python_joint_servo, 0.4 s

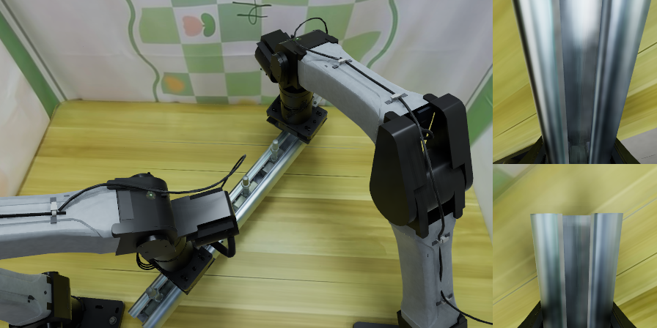R joints 32 126 110 -71 9 64, 389 -98 85, 14 -10 -99, -54 -84 1, 53. L joints -68 83 57 -64 0 -36, 89 92 85, 0 0 -100, -53 -85 0, 53. Camera -52 -44 695, 50 7 -86, 9 -100 -3
right.servo_j([0.563, 2.193, 1.926, -1.237, 0.161, 1.123])
right.gripper.move(0.053)
left.servo_j([-1.182, 1.454, 1.003, -1.122, -0.002, -0.623])
left.gripper.move(0.053)

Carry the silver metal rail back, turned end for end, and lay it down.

right.servo_j([0.492, 2.085, 1.917, -1.262, 0.166, 1.312])
right.gripper.move(0.012)
left.servo_j([-0.909, 1.423, 1.054, -1.144, -0.006, -0.076])
left.gripper.move(0.012)
